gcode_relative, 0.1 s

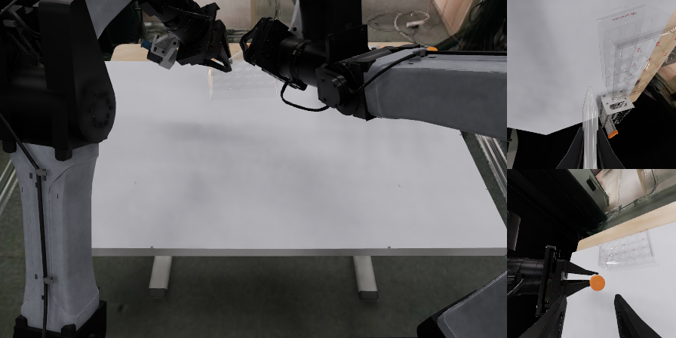R 433 -2 206, 77 50 -40, 15 -75 -64, 55. L 479 59 143, 17 -50 -85, 96 -12 26, 14. Camera -60 9 559, 59 0 -81, 0 -100 0

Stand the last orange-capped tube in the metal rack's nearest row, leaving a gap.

T1 G91 G1 X5.8 Y3.5 Z-4.6 A0.0 B-0.1 C0.3 S56.0
T2 G91 G1 X0.1 Y0.0 Z-0.3 A0.0 B0.0 C0.0 S0.0
